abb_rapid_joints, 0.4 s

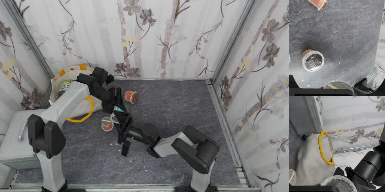R joints 48 104 37 73 -20 -81, 308 69 199, 36 93 11, 7 -15 99, 66. L joints -22 114 109 -65 32 -29, 339 50 190, 7 -60 -80, -1 -80 60, 53. Camera -122 -46 895, 62 -3 -78, -2 -100 2
T_ROB_R: MoveAbsJ [48.4,103.9,37.5,73.2,-20.4,-80.7], vmax, fine, tool0;
T_ROB_R: g_MoveTo 65.8;
T_ROB_L: MoveAbsJ [-22.2,113.6,108.7,-65.1,31.8,-28.5], vmax, fine, tool0;
T_ROB_L: g_MoveTo 53.0;

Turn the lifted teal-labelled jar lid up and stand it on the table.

T_ROB_R: MoveAbsJ [48.5,104.1,37.5,73.4,-20.0,-80.9], vmax, fine, tool0;
T_ROB_R: g_MoveTo 25.2;
T_ROB_L: MoveAbsJ [-22.2,113.6,108.7,-65.0,31.7,-28.4], vmax, fine, tool0;
T_ROB_L: g_MoveTo 17.9;
